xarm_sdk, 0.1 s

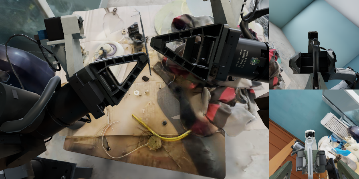R 228 6 326, 2 99 14, 60 10 -79, 80. L 200 31 320, 55 -80 26, -60 -16 79, 9. Camera 53 -3 559, 38 13 -92, 16 -98 -8
right.set_servo_cartesian([228.1, 5.6, 326.2, -79.7, -36.4, -7.2])
right.set_gripper_position(737)
left.set_servo_cartesian([199.9, 31.4, 320.1, 71.9, -34.0, 45.0])
left.set_gripper_position(82)

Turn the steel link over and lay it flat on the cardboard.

right.set_gripper_position(742)
left.set_servo_cartesian([196.7, 33.9, 325.8, 70.6, -33.3, 45.5])
left.set_gripper_position(19)
